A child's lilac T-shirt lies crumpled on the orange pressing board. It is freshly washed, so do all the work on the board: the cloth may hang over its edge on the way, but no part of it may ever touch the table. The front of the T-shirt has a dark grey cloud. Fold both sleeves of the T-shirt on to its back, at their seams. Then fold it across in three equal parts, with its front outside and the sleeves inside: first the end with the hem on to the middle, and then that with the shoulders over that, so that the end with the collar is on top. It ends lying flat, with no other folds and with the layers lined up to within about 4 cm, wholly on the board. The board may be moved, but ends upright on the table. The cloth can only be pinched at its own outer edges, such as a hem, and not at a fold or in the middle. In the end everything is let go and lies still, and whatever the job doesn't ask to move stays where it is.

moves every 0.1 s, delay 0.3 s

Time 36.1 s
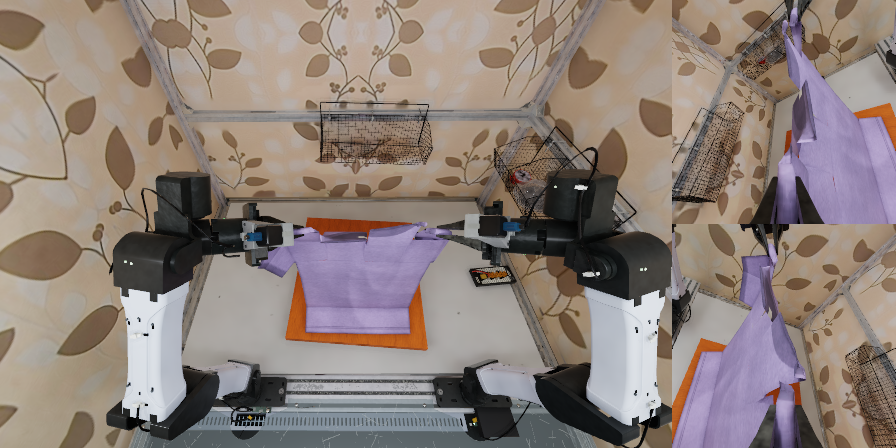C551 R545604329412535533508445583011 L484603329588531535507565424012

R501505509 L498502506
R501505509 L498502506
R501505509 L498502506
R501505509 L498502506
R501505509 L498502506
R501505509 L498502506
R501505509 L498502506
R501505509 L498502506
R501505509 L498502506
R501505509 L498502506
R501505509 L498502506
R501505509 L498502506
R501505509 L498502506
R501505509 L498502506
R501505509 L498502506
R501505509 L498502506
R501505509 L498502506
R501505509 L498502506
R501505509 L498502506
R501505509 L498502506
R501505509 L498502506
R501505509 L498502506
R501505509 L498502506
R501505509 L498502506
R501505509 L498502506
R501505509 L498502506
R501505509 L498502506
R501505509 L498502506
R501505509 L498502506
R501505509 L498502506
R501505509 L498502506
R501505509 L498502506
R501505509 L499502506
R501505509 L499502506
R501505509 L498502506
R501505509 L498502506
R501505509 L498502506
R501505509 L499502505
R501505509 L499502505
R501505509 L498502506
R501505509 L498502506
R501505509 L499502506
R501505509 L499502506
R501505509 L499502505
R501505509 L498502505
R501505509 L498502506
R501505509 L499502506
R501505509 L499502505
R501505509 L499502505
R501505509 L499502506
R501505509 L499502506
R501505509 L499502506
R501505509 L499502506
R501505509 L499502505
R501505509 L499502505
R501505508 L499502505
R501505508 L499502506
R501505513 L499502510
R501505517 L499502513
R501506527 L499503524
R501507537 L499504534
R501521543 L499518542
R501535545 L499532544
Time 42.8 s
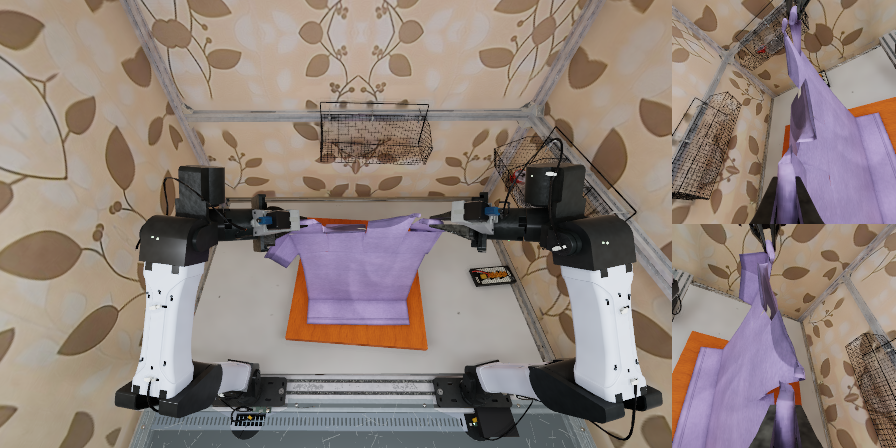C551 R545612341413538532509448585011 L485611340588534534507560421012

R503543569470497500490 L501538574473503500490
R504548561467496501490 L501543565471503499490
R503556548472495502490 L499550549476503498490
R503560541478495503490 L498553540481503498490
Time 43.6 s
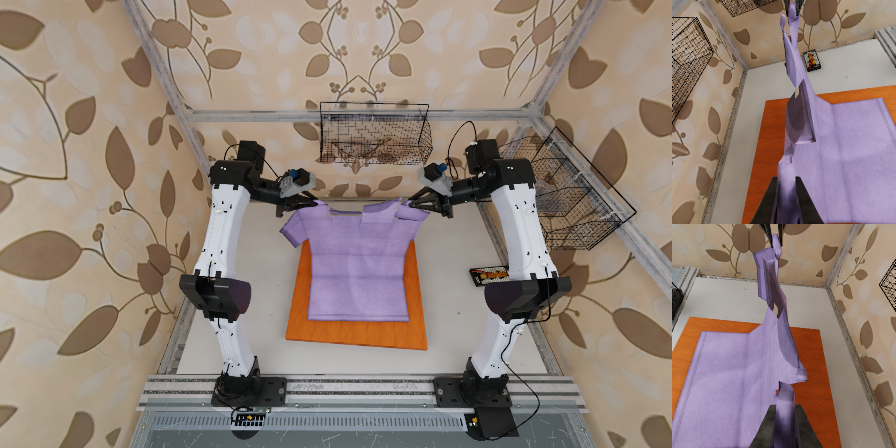C551 R546639378415551514507484599011 L486638379587546517504528404012

R509549558480517513490 L500562551497502496490
R511542561481519515490 L500560553499501496490
R515538562480519515490 L501557555504500495490
R517537562479517516490 L502556555507498496490
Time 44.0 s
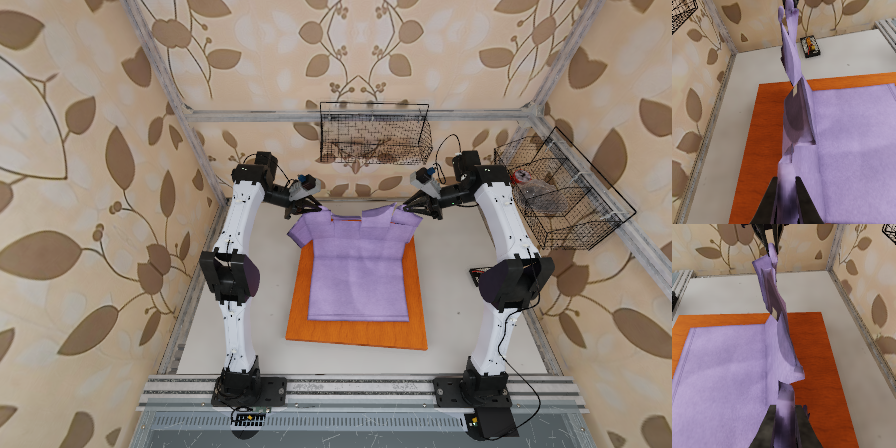C551 R547655390415551512514500599011 L487658392587548511502518402012

R516529550482513514490 L501544545508498496490
R515518539487510512490 L500536537506498497490
R511505521492505510490 L498529524502498498490
R508499512496502509490 L496523515
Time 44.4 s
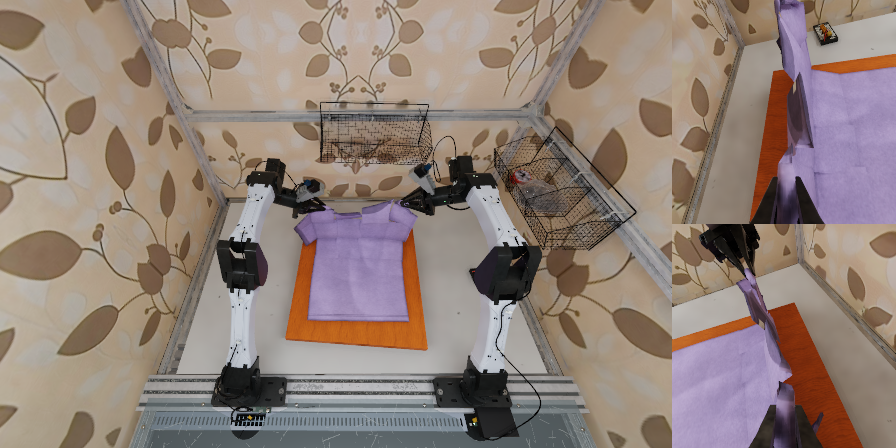C551 R550670409414547520533522592011 L489674409588545514502526403012

R507501508498500508490 L494518509497499499490
R507504507498500507490 L494519505495499499490
R507505506498499507490 L494520504494499499490
R506505506498499507490 L493521503494499499490
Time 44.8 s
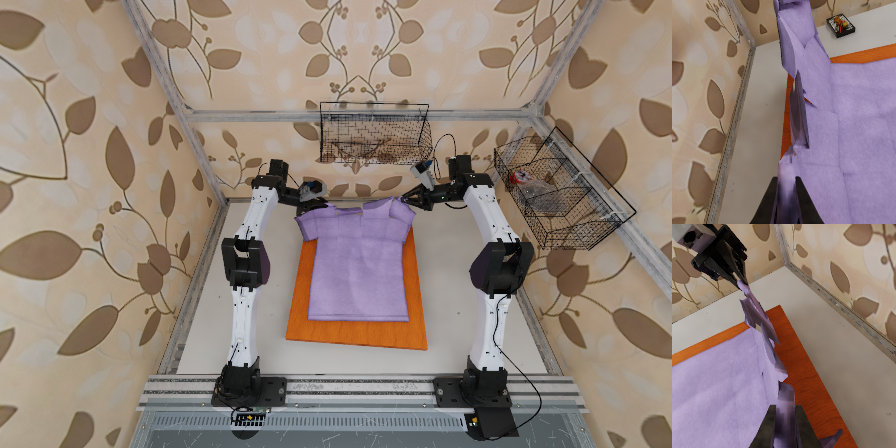C551 R551670412414546522537527589011 L490676414589543517503532405012

R506505505499499506490 L494520503494499499490
R504502503500499504490 L493517502495499500490
R503498501 L493513502496499500490
R502497500 L493512502496498500490
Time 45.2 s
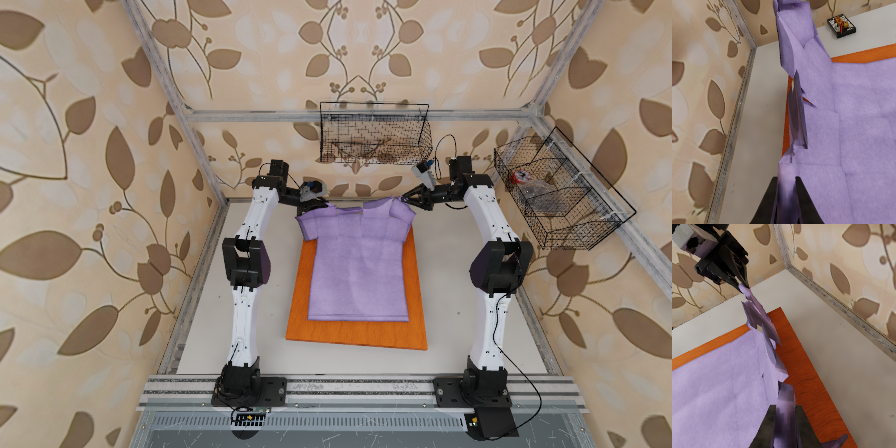C551 R552671413412543521536530588011 L490677414589543517503531405012

R503498501 L493511502496498500490
R503498501 L493511502496498500490
R503498501 L492509502497498501490
R503498501 L492509502497499501490
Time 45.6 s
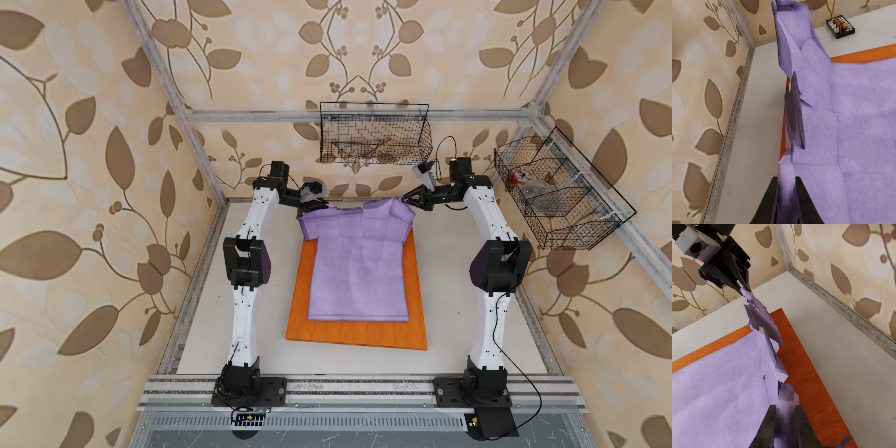C551 R552672414411542521536532588011 L490678414589542516503530405012

R504497502502500501490 L493511504494498500490
R504496504504500501490 L493512506492496499490
R506494509508499500490 L494517510484494495490
R508493512511498500490 L495520513478491493490
R510491516514498500490 L496524517474490490490
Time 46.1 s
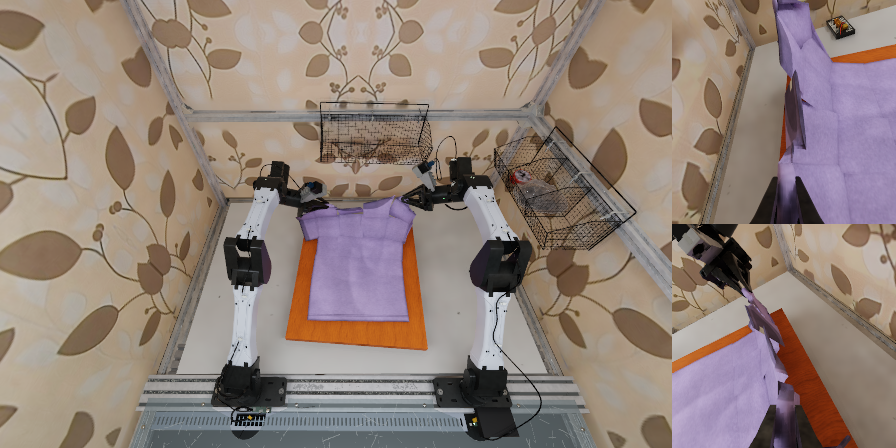C551 R552671414411541521535532588011 L491679415589542516503529404012

R511491515515497500490 L495526518471488489490
R511490512515497500490 L494522517480489490490
R510488510514497500490 L492518516488490491490
R508488505511498500490 L490514511493493495490
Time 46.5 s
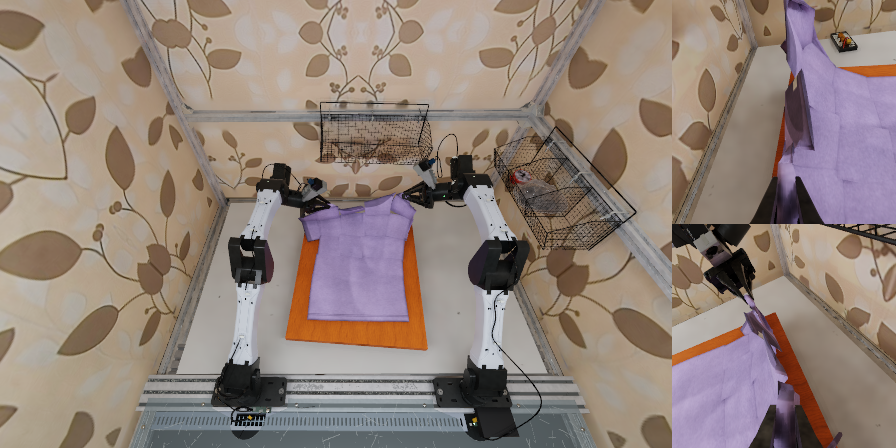C551 R553671418411540523535524591011 L492683418592537514510512401012

R508485504510499501490 L488500511499494499490
R508482502509499501490 L487493509501494501490
R507482502509499501490 L486495506500495501490
R506482501508499501490 L486497504500496501490
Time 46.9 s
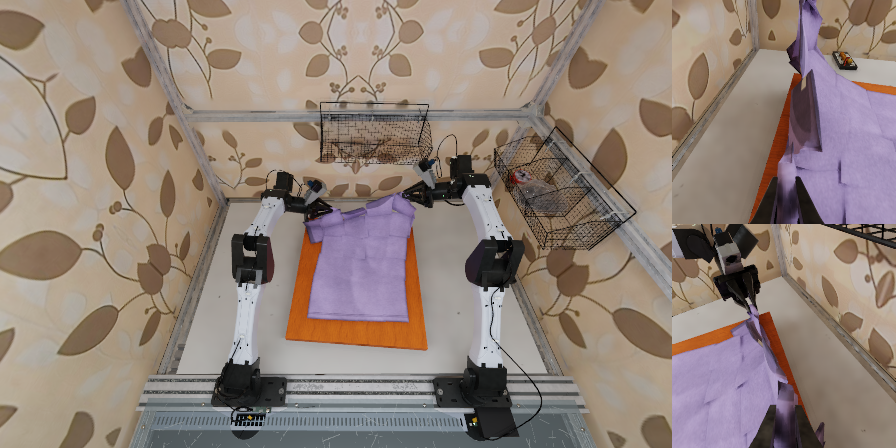C551 R554673420411540524533519592011 L494690421594530514516497401012

R506485501507499501490 L486498503499496502490
R506486501507500501490 L486499502499496502490
R506488501506500501490 L486500502498496502490
R506489501505500501490 L486500502498496502490
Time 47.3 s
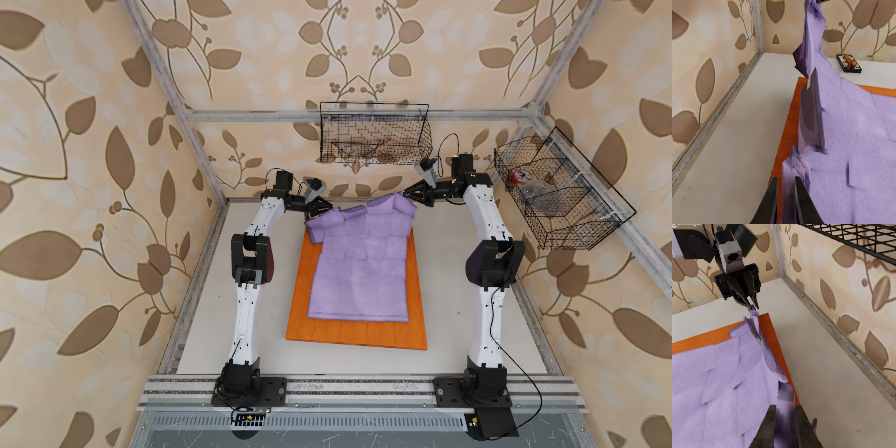C551 R554671421411539524533517593011 L494689422594529516517498401012

R506488501505500501490 L486500502498497502490
R505488501505500501490 L486500501498497502490
R505488501505500501490 L486500501498497502490
R505488501505500501490 L486501501498497502490
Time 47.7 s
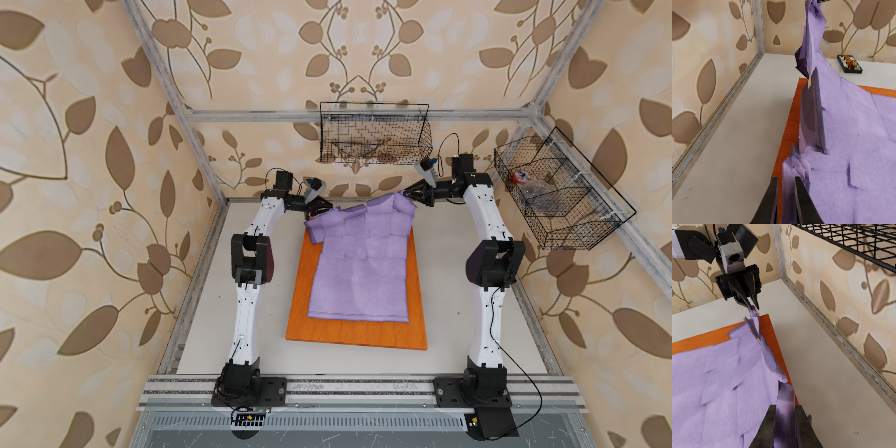C551 R554671421411539525533516593011 L494689422594529516517498402012

R505489501505500501490 L486501501498497502490
R505489501505500500490 L486501502498497502490
R505489501505500500490 L486501502498497502490
R505489501505500500490 L486501502498497502490
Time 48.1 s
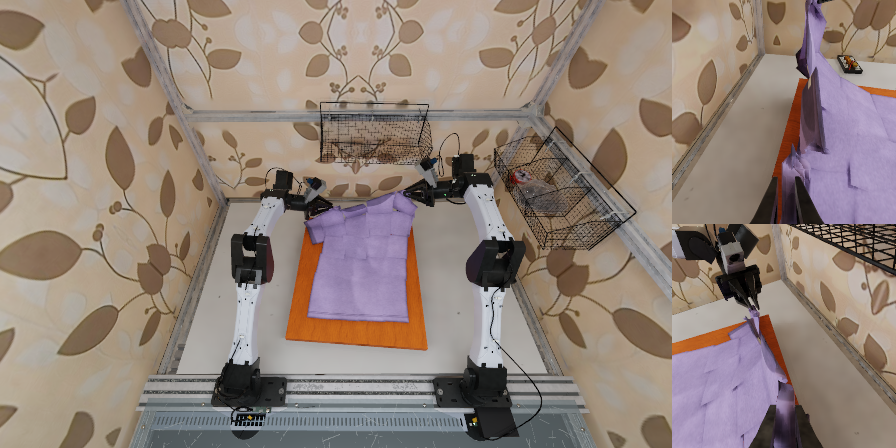C551 R554671421411538524532516593011 L494688422594529516517498402012

R504490501504500500490 L486503501498497502490
R504491500503500500490 L486504501498497502490
R504491501503500501490 L486504501498496502490
R504493501503501500490 L486505502498496503490
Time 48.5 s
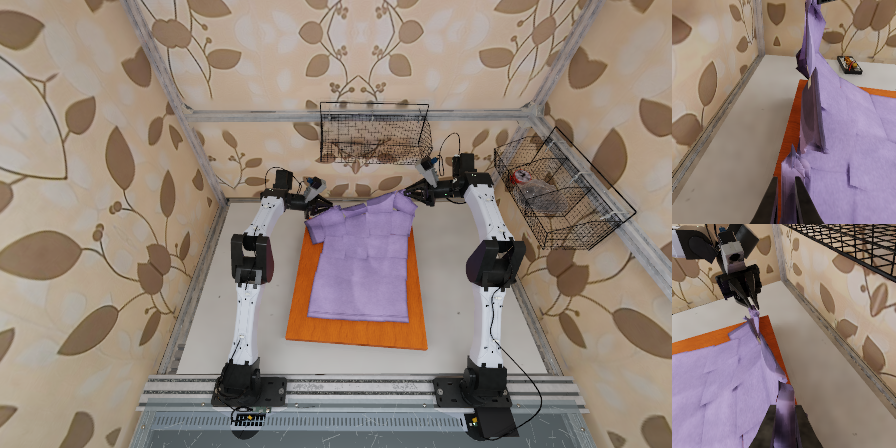C551 R555670421411538525532515594011 L494687422594529516517499401012

R504494502503501500490 L485505502497496503490
R504494502503501500490 L485504502497496503490
R505494502503501500490 L485504503498496503490
R504494502503501500490 L485504502498496503490
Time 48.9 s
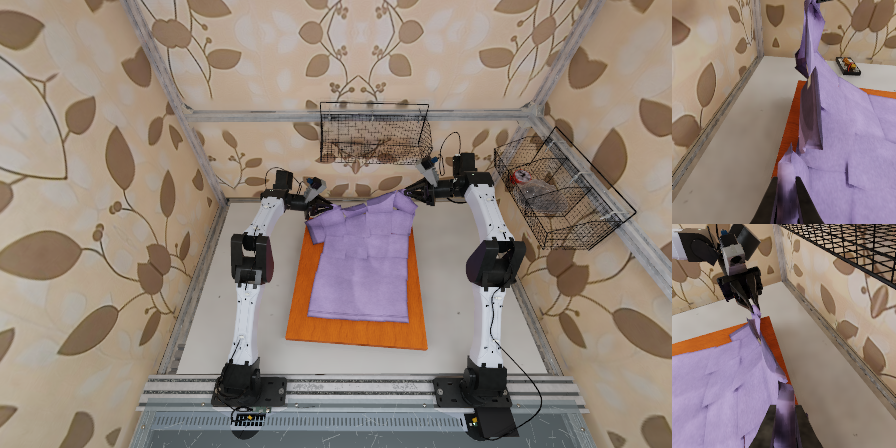C551 R554669421411538525532515594011 L494687422595528516517499401012

R504494502503501500490 L485504502498496503490
R503493499501501501490 L484501498498497504490
R502492496499502501490 L483497493498498504490
R498489488494504503490 L480486482501500506490
R495482480490506504490 L477473472503503507490
R491469473488507505490 L477460463505505507490
R488461472488507505490 L478452458506507507490
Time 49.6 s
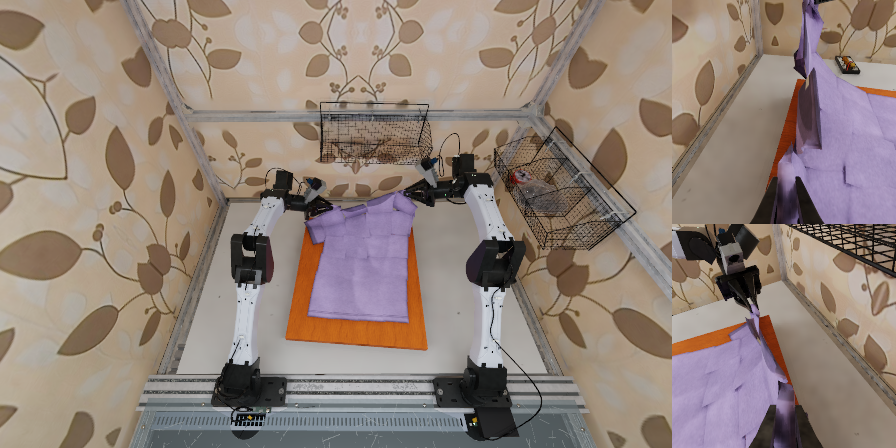C551 R555672420411538524532518593011 L494688421594529515516498401012

R485464471485505507490 L479451456507506507490
R484471469481503509490 L479453456507505507490
R483478467476499513490 L482454456507504507490
R483480464472496516490 L485454457507503506490
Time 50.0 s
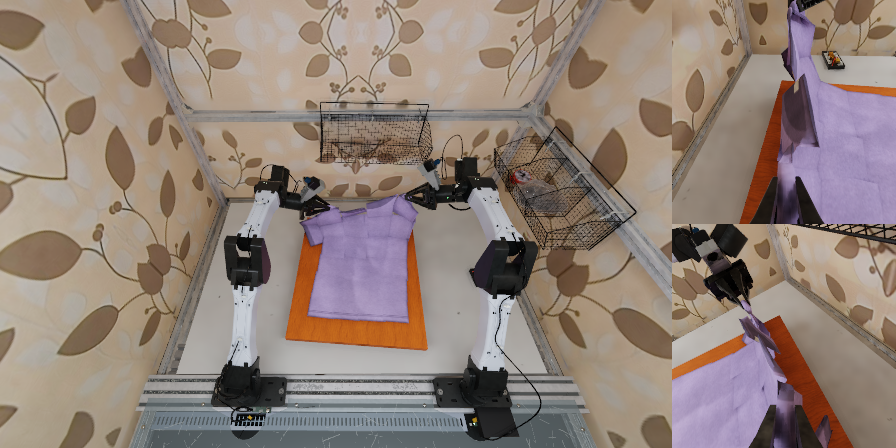C551 R554666412410537524538535586011 L491676410594534510509506401012

R482480461470494519490 L487455459507502505490
R482480458469493520490 L490453460507502504490
R484481463474493517490 L492459467506501502490
R486482469479494514490 L495465473505502501490
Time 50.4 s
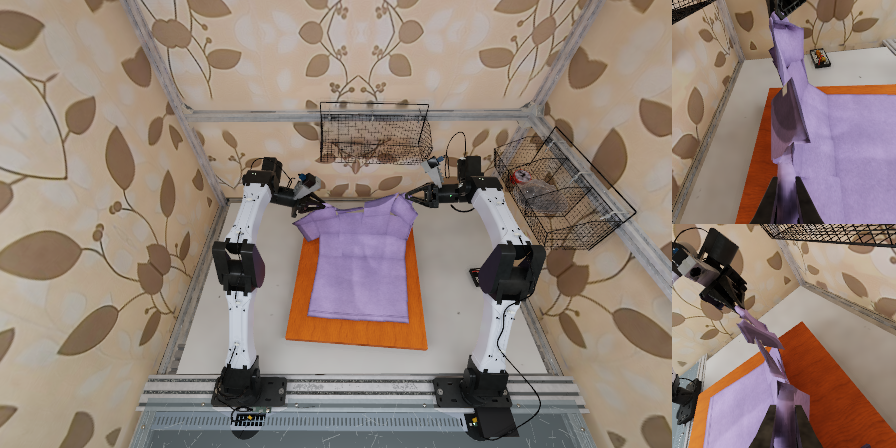C551 R552662406407531518533554578011 L488664401591539510505513401012

R488487477486495509490 L498475481504502499490
R489492481489496506490 L499482487502501498490
R490493485493496504490 L499484489502501498490
R490494485495496503490 L499484489502501498490
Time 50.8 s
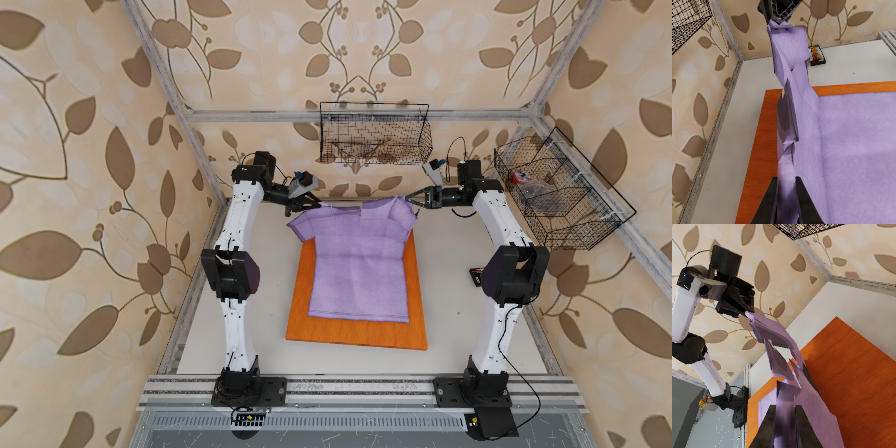C551 R550658399403520510522573565011 L486655394589543512504518402012

R490495486495496502490 L500483490503501497490
R490495487496497502490 L500482490503501497490
R490494489498497502490 L500484491503501497490
R491494491499497501490 L500488494502501497490
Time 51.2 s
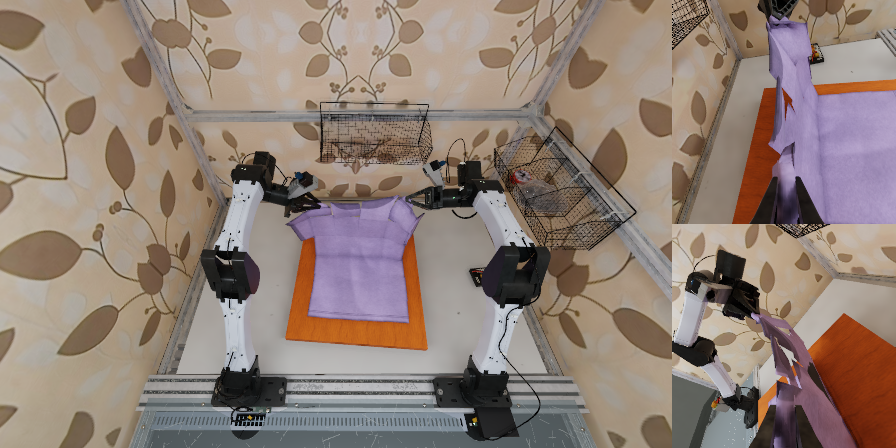C551 R550657398402518508519577561011 L486655393589544512504518402012

R492496494 L501494496500502497490
R494500497 L502499498
R496501499 L504500499
R498501501 L504501501
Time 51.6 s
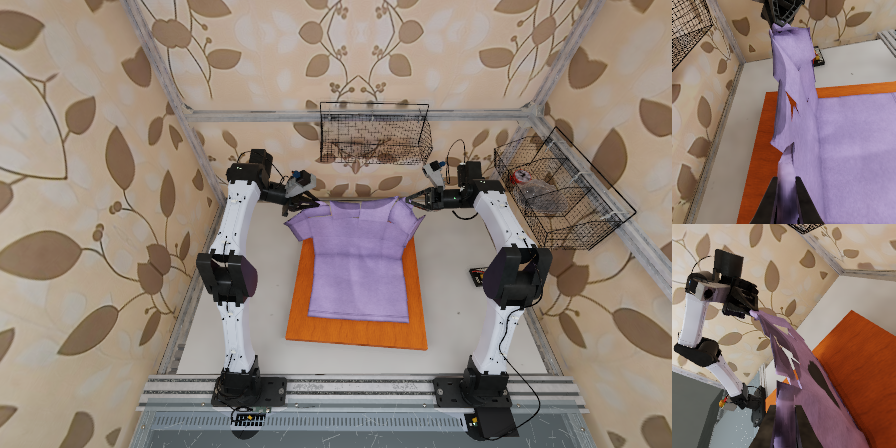C551 R549656395402517506517579559011 L485651391589543514505521402012

L504502502
L504503503
R499503502 L503503503
R499504501 L503504502
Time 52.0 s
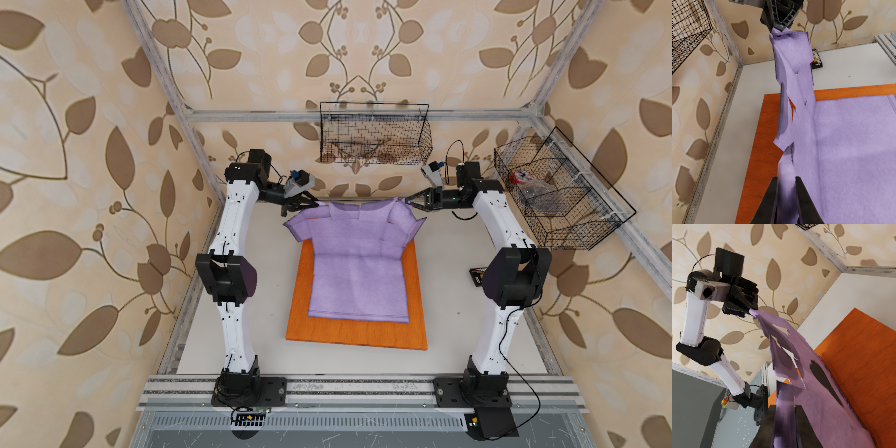C551 R548655395402517506517578560011 L485650390590542513504521402012

R499504501 L502504501
R499504501 L502502500
R500504501 L502501499
R500504501 L502501499
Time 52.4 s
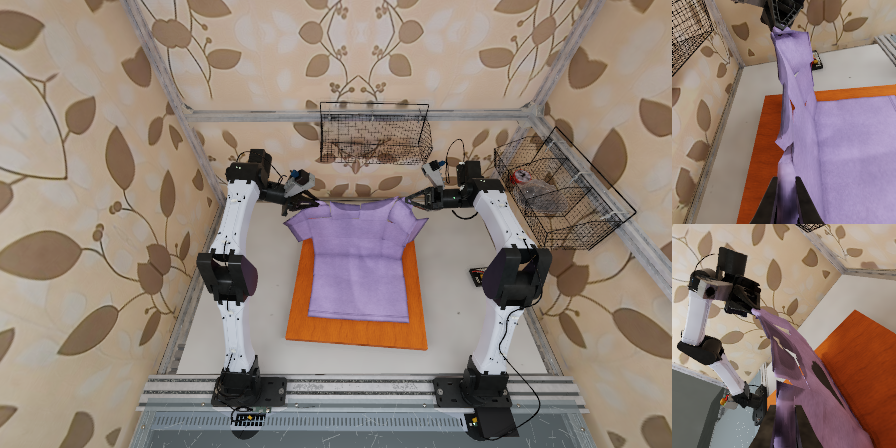C551 R548655395402517506517578560011 L485651391590541512504521402012

R499504501 L502500499
R499504501
R500504501
R500504501
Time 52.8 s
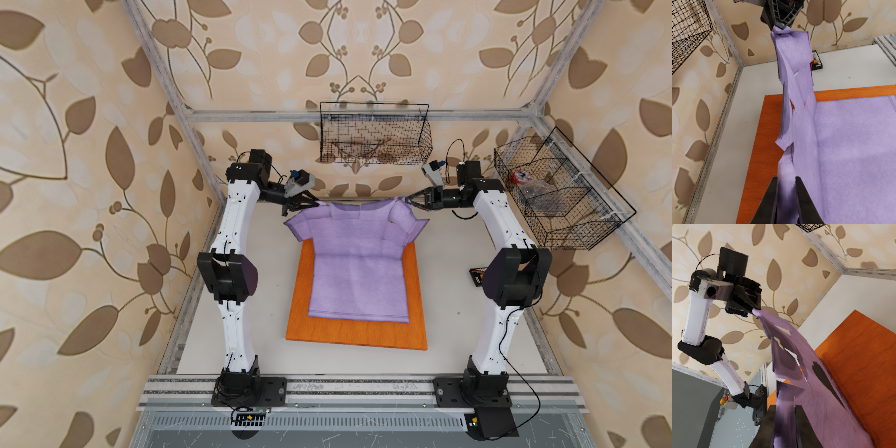C551 R548655395402517506517578560011 L485651391590541512504520402012

R500504501
R500504501
R500503501
R500503501
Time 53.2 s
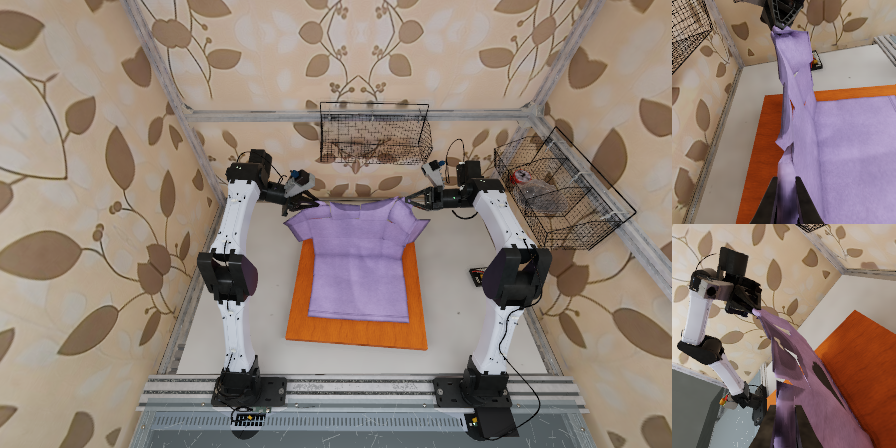C551 R548655395402517506517578560011 L485651391590541512504520402012

hold
hold
hold
hold
R500500499504500499490
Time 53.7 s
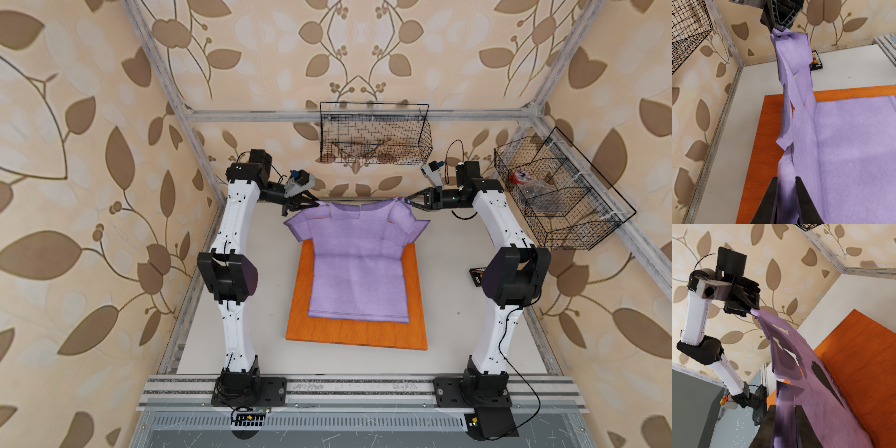C551 R548656395402517506517578560011 L485651391590541512504520402012

R500500497507499497490
R500500495517498493490 L500501501
R500500494525497488490 L500502501
R499499495533496484490 L500504503
R499498495537495482490 L500506504
R500500496539495481490 L500508507
R501500496540495480490 L500511509
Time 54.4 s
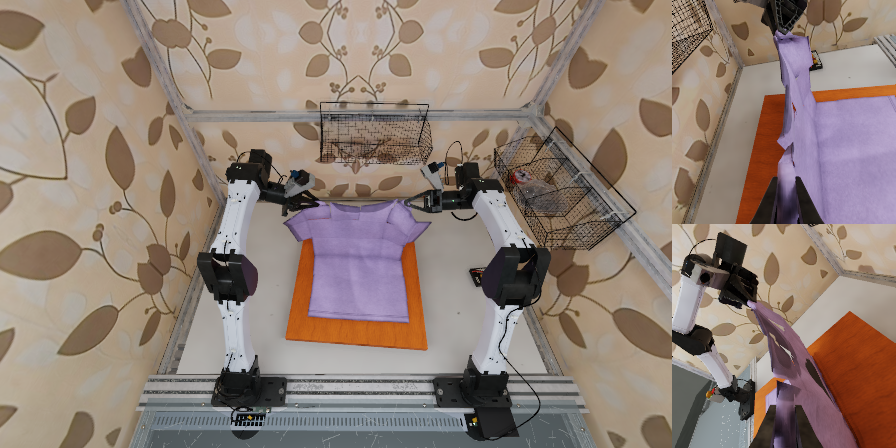C551 R548657394402521506519568570011 L485651391590541512504520402012

R501497496542495480490 L501514511
R501494495543495480490 L501514512
R501507505537490482490 L501527520502500502490
R501521517530485483490 L500541529501500503490
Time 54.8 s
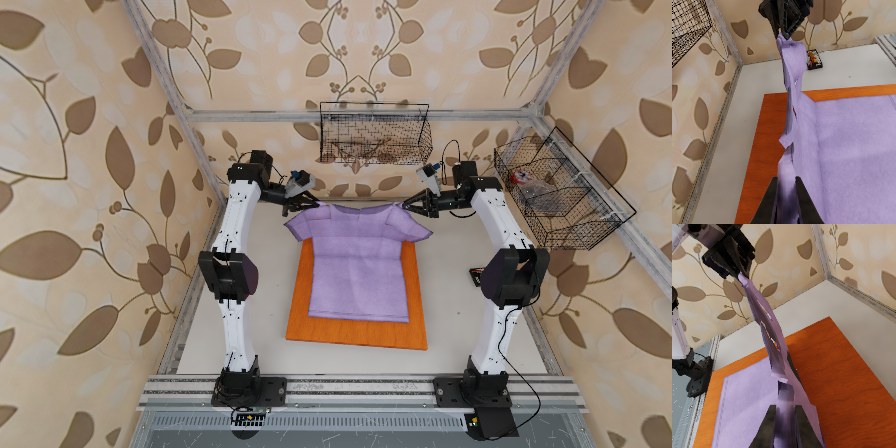C551 R548660395406533509522538590011 L485653392590542512504519402012

R502538531522486485490 L501554539502499504490
R502555536513488487490 L501559545503499504490
R501558535509494490490 L504553550508498504490
R501548539511498493490 L506545553511498503490
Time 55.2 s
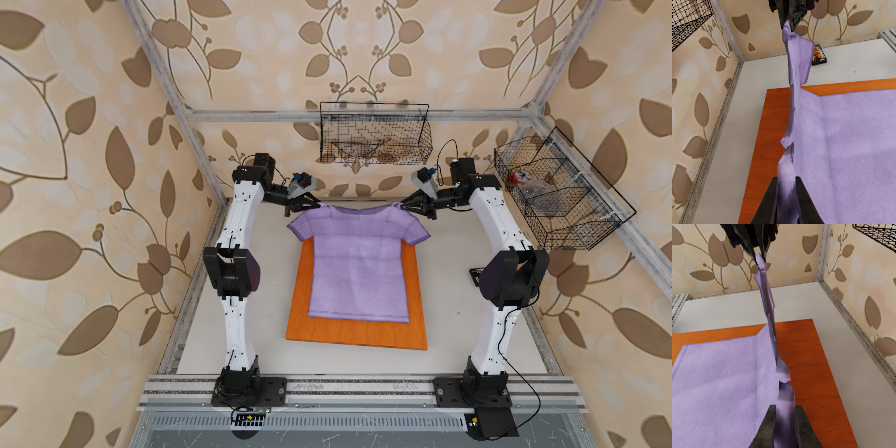C551 R547662399410541513515501599011 L486661397590542511504518402012

R500533533503504499490 L506534546503494499490
R498521533495508505490 L506526538492491495490
R498514527485512510490 L505519528480488491490
R498510523479514514490 L506513524474486488490
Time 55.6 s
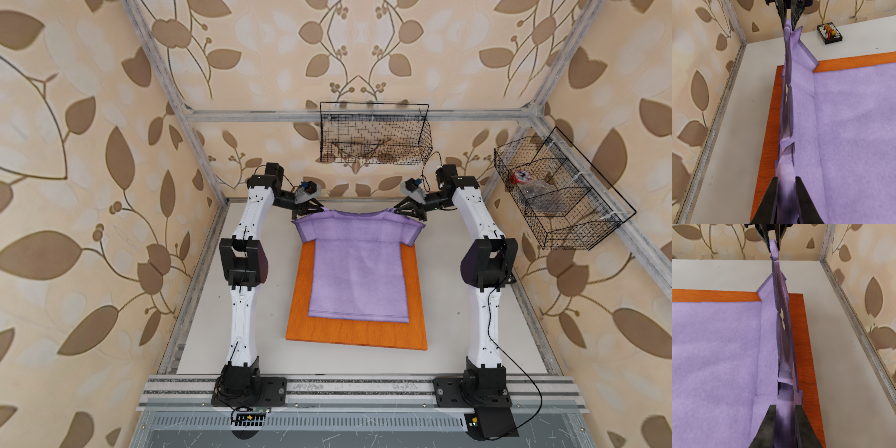C551 R546682411412547510507493600011 L487679411589543512504520402012

R498510521477513514490 L506513521475487489490
R500513522477512512490 L505515521479487491490
R501512522483509509490 L503519521487490494490
R502514520486508505490 L503520519493491497490
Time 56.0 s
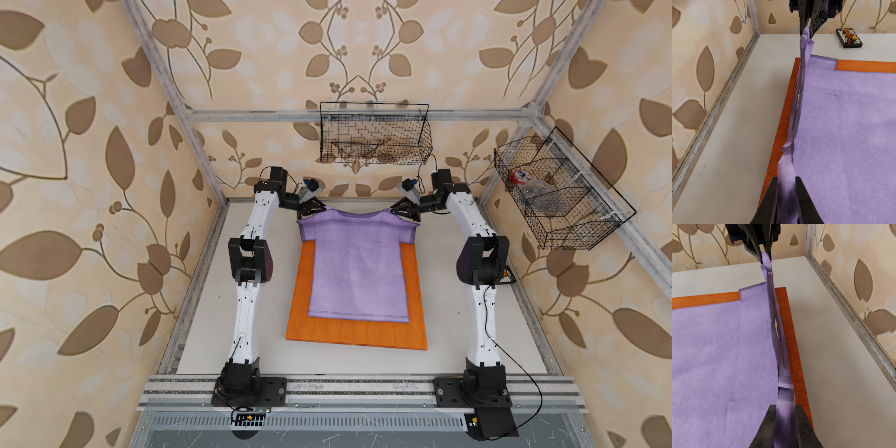C551 R545690418410543513517508598011 L488688420591540515516503401012

R503511513490505502490 L502512515498494498490
R503505508494504501490 L501510510499496500490
R504500505497503500490 L499510507499496503490
R504498503498502500490 L499510505498497503490
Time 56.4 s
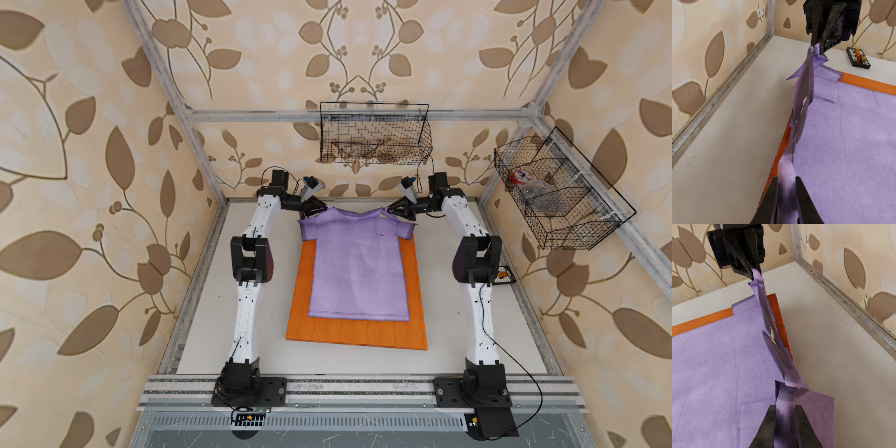C551 R544696423408537513524527593011 L489692425592534519524487404012

R504498502 L499510504499497503490
R504498502 L499510504499497503490
R503499502 L499510503499498503490
R503499502 L499509501498498503490
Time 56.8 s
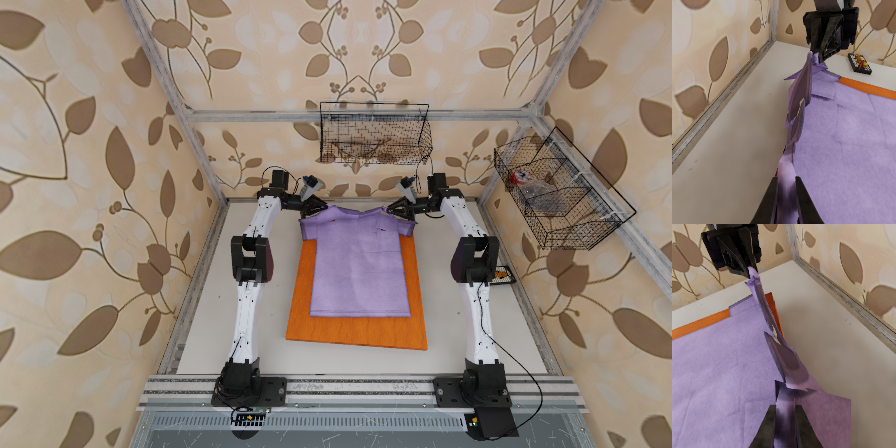C551 R544696424408537513524528593011 L489692425592533520525487404012

R503499502 L499509500498498504490
R503500502 L499509500498498503490
R502502501 L499509500498499503490
R501503500 L499509500498499503490
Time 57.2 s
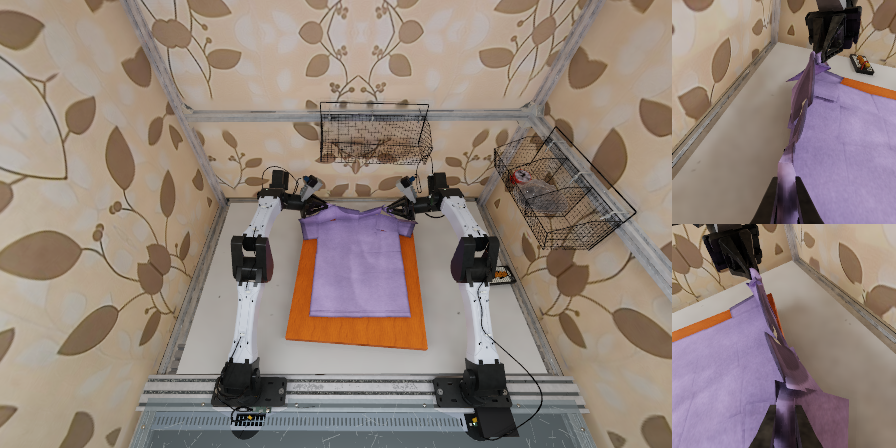C551 R544696424408537513525529592011 L489692426592533520526488404012

R500504500 L498508500498498503490
R500504500 L499508500498499502490
R500503500 L499508500498499502490
L499508499498499502490
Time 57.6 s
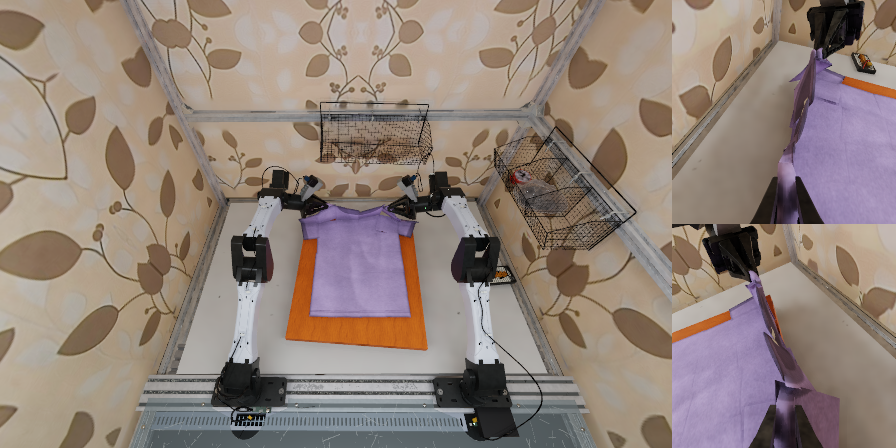C551 R545695424408537514525529592011 L489692426592534521526488404012

L499508499497499502490
L499508499497499502490
L499508499497499502490
R500500500500500499521 L499508500498499502490
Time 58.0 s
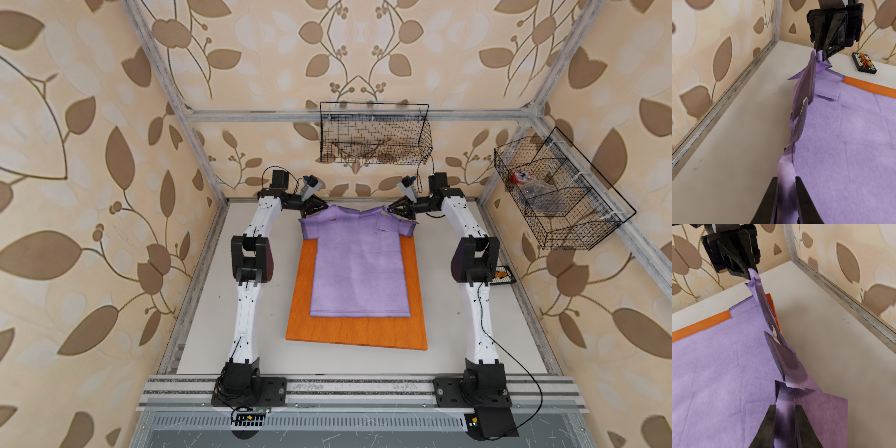C551 R545696424408537513525530592011 L489692426592534521526489404012

R500500500500500500521 L499508500498499502490
R500500500500500500517 L499508500498499502490
L499508499497499502490
L499508499497499502490
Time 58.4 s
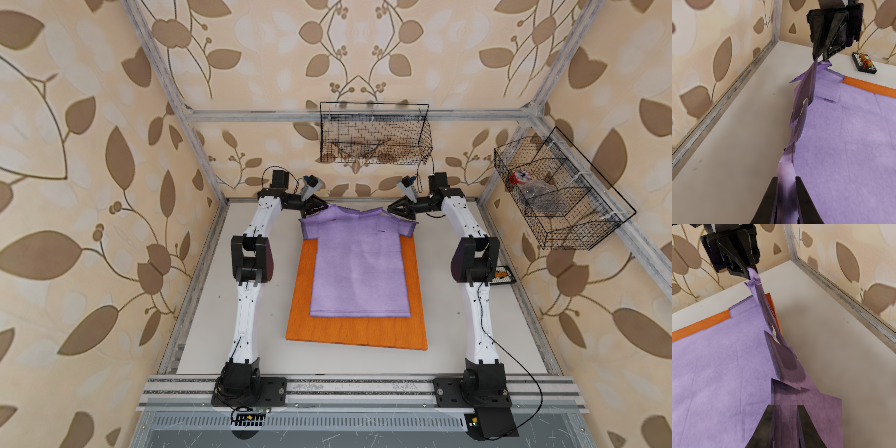C551 R545696424408538513526530592022 L489692426592534521526489404012

L499508499497499502490
L499508500498499502490
L499508500498499502490
R499495500505500500500 L499508500498499502490
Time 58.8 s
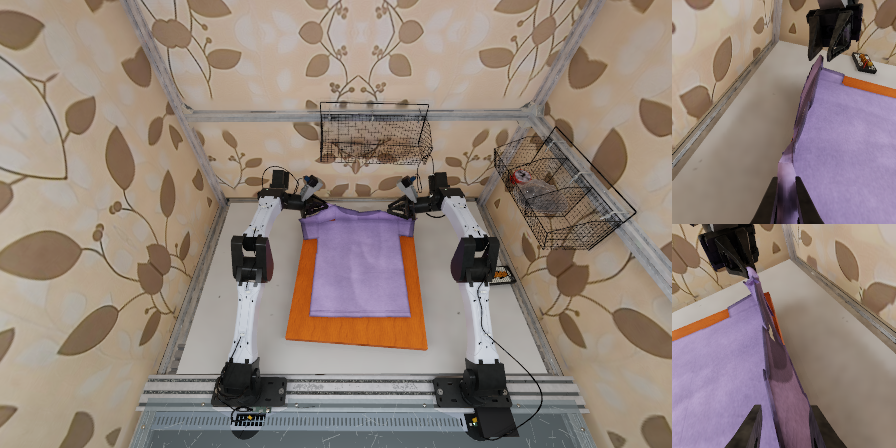C551 R545696424409538514526530592031 L489692426592534521526489404012

R500492501509500501500 L499508499497499502490
R500487501512500501500 L499508499497499502490
R500471503519500501500 L499508499497499502490
R501454506528500501500 L499508500498499502490
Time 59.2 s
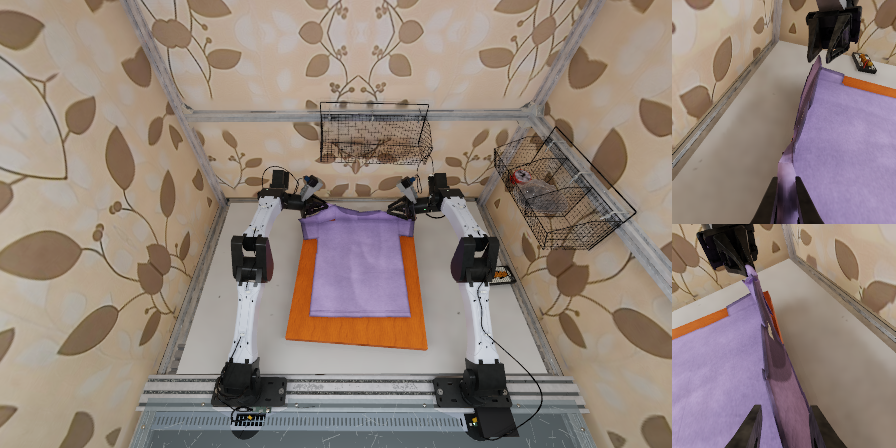C551 R545699424409538513526530592031 L489692426592534521526489404012

R501446507535500501500 L499508500498499502490
R499439502526498498500 L499508499497499502490
R498436497515497495500 L499508499497499502490
R493447476500495492500 L499508499497499502490
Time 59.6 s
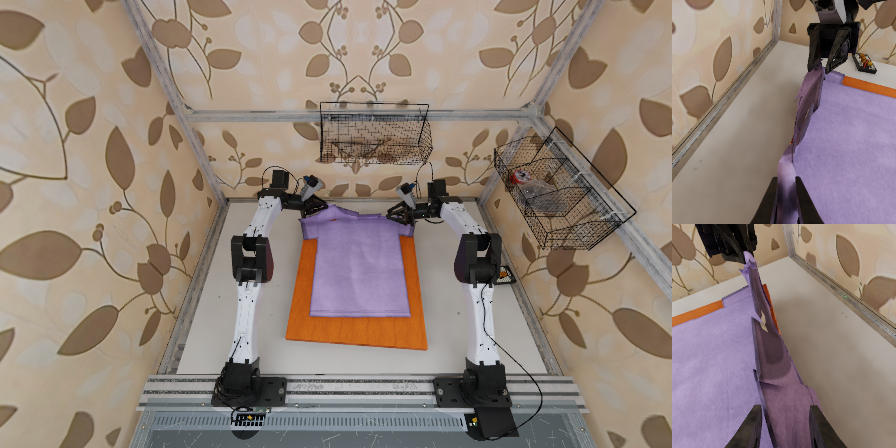C551 R545701423408536517526523594031 L489692426592534521526489404012

R489465454487493489500 L499508500498499502490
R484490428484493488500 L499508500498499502490
R477495412490492487500 L499508499497499502490
R474489404498491488500 L499508499497499502490
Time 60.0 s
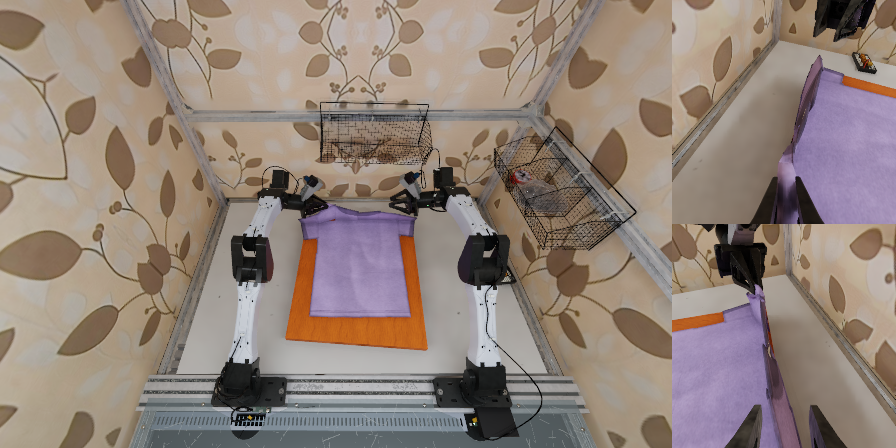C551 R545686424409537520525508597031 L489692426592534521526489404012

R474477413508491490500 L499508499497499502490
R477478422512492491500 L499508499498499502490
R479487425512493492500 L499508500498499502490
R479493426510494492500 L499508499497499502490
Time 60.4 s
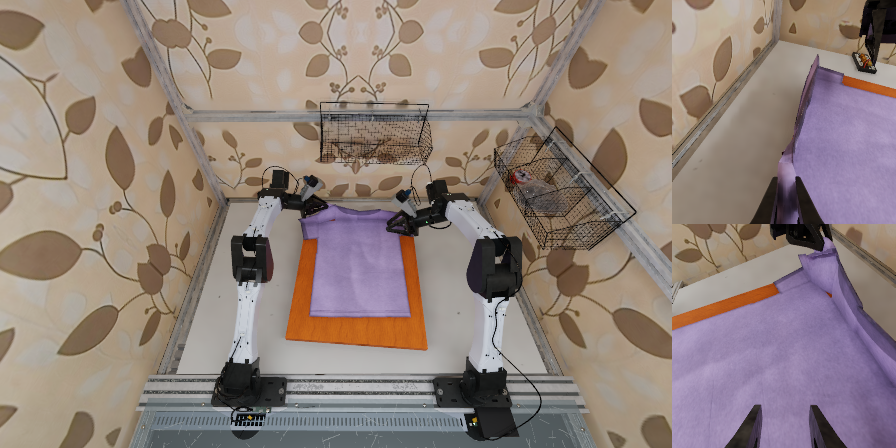C551 R540690395414550504519525595031 L489692426592534521526489404012

R478494426509495492500 L499508499497499502490
R479494426509495492500 L499508499497499502490
R479495427508495491500 L499508499498499502490
R481499427507495490500 L499508499498499502490
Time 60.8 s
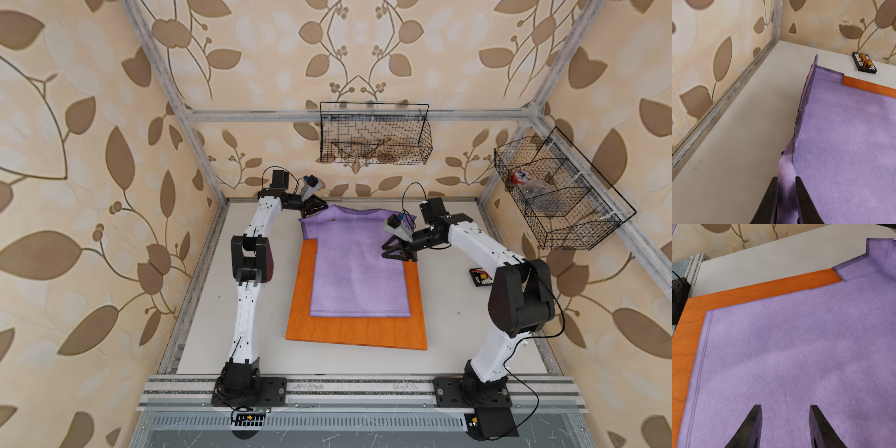C551 R532688365419559498511517598031 L489692426592534521526489404012

R481504428507495488500 L499508499497499502490
R488525449506496489500 L499508499497499502490
R495543472505498490500 L499508499497499502490
R500546494504501494500 L499508499497499502490
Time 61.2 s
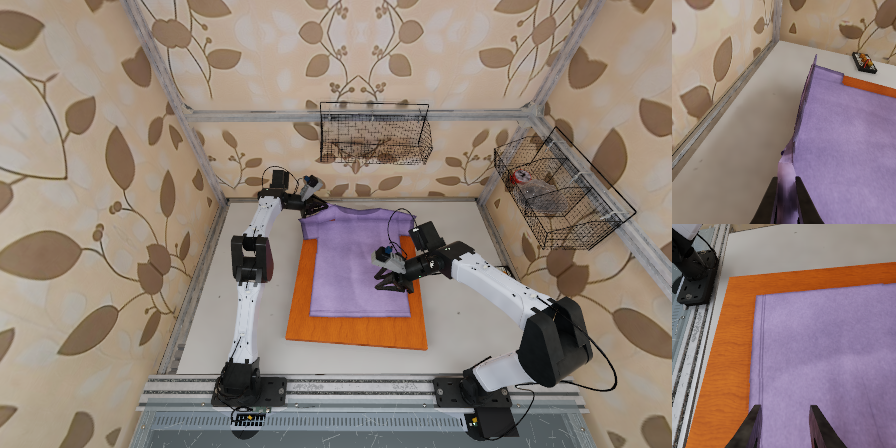C551 R526688341425565494502511599031 L489692426592534521526489404012

R500537504504502497500 L499508499497499502490
R496516507505501501500 L499507499498499502490
R494503507506501502500 L499507500498499502490
R495497505505500502500 L499508499497499502490
